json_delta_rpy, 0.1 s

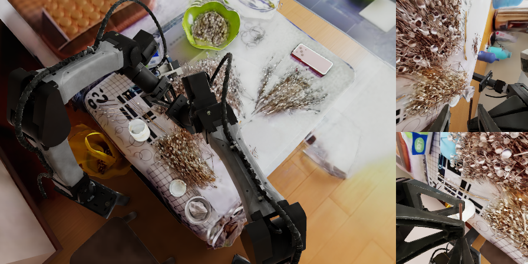R 316 138 159, 5 65 -76, -9 -75 -65, 1. L 351 152 151, -7 -78 -63, -4 -63 78, 34. Camera 95 -54 786, 31 15 -94, 43 -90 0

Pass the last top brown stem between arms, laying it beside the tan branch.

{"right": {"grip": 0.00}, "left": {"position": {"x": -0.2, "y": -0.4, "z": 0.1}}}
